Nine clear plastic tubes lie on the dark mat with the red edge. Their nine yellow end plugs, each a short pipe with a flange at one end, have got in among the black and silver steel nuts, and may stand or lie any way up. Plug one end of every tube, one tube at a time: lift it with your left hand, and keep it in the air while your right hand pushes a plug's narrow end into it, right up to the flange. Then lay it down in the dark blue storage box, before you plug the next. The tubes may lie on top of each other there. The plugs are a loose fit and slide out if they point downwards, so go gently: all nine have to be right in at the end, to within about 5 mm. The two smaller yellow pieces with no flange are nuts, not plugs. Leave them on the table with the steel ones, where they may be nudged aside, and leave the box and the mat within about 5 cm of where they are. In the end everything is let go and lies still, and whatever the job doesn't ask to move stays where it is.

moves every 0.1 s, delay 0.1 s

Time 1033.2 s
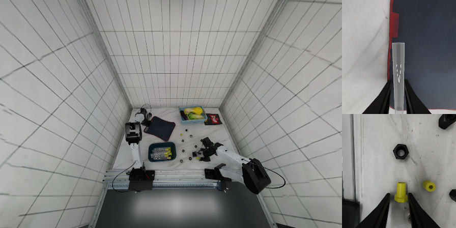C550 R561730313466594495492502600037 L435728398508597522595499468024

R500502504 L501503506
R500501504 L501502506
R501501503 L501501506
R501501502 L500499505
R501501502 L500499503
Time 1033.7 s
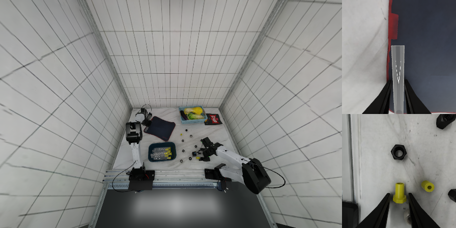C550 R561730314466594496494502600037 L436729400508597522595499467024

R501501502
R501501502
R501501501
R501501501
R501501501501500499471 L499501499500500500483
R501500501500500499471 L500501499500500500483
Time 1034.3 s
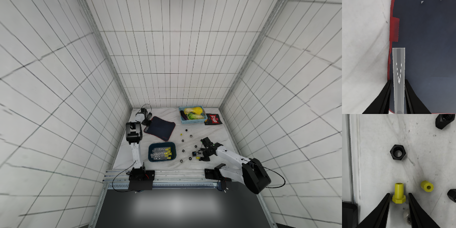C550 R561730314466594497494501600030 L436729400508597522595500468021

R501499499500500499485 L500501499500500500489
R501499498499500499488 L500500499500500500490
R498488501499500500488 L500491498500500500490
R495477504499500500488 L500481498
R488466511504499501490 L500468498
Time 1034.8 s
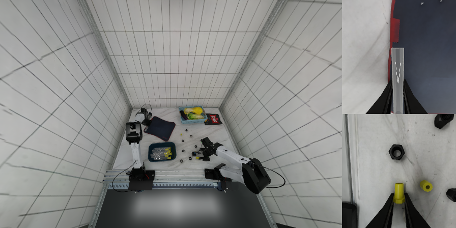C550 R561729314467594497494501600021 L436729400508597523595500468018

R481459518509499502490 L500456499
R477460521513499503490 L503451496503505497490
R476461524515500504490 L507452490504510495490
R475464527517500504490 L515455481506517492490
R473464530518500504490 L524457476508521490490
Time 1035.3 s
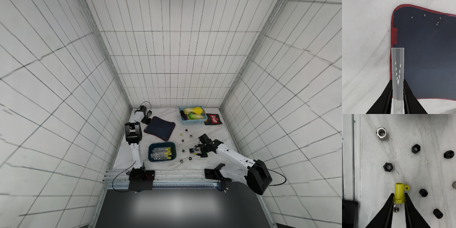C550 R553717321466594507490489599021 L437719400510597523593499464018

R480472524514501504490 L520468479507517491490
R477471528515501505490 L522475478507518490490
R475472530517501505490 L526479477508520489490
R477475526514500505490 L521483480507517491490
R474471529516500506490 L524480481509518490490
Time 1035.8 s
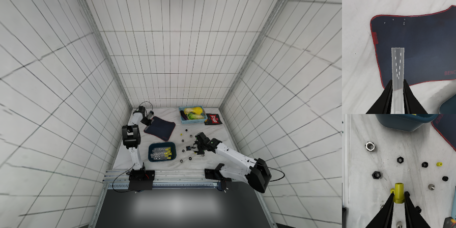C550 R545710327464591520488474596021 L444712392524594524584492446018

R472469533518500507490 L527477482511520489490
R475472527515500506490 L523480484509517491490
R472469531517500507490 L525480481510518490490
R469467533519500507490 L530480479511521488490
R473470528516499507490 L526483481509517490490
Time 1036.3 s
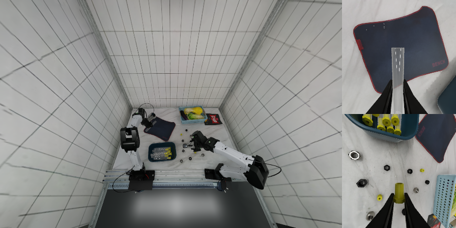C550 R538705335462586532487460591021 L450710385536590524572490431018

R470468531518499508490 L529482480510519489490
R468466534519499508490 L531482479512521488490
R471469529517498507490 L525484481510517490490
R469467531518498507490 L528482479510519489490
R466464533521498508490 L531482478511521487490
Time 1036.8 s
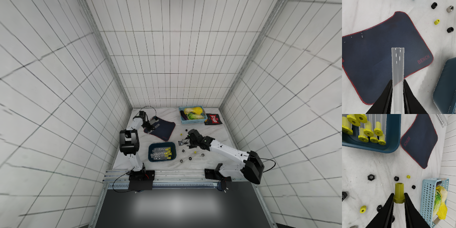C550 R529701342458580544488447584021 L458709378549585521556489418018

R471467528518498507490 L526484480510517489490
R468466531519498508490 L529484477510518488490
R465464534521498508490 L531483476511520487490
R469466529518498508490 L526484480509517489490
R466466530520498508490 L528484478509519488490
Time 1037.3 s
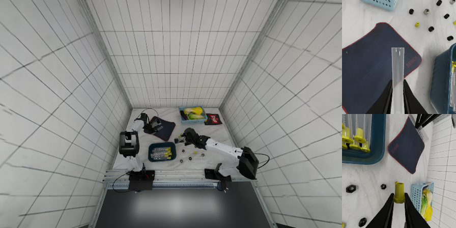C550 R519697350455571554487435575021 L467709371560578516537491408018

R466465531521498508490 L529484477510519487490
R468466528519498508490 L525486477508516488490
R469468526518498508490 L524485478507514489490
R472469524517498508490 L522484482507512490490
R471470523517498508490 L521484483507511490490
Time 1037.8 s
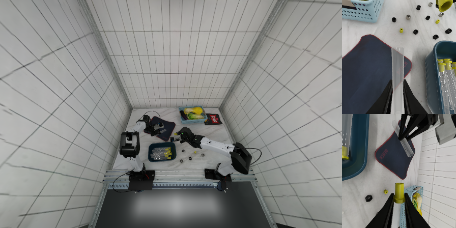C550 R511695357452562562487425565021 L474709365569572509520494402018

R474472521516498508490 L519485484506510491490
R478471518514499508490 L515485486505508492490
R481472516513499508490 L510485490504505493490
R482474514512499507490 L507486491503504493490
R483476512512499507490 L506486492503503494490
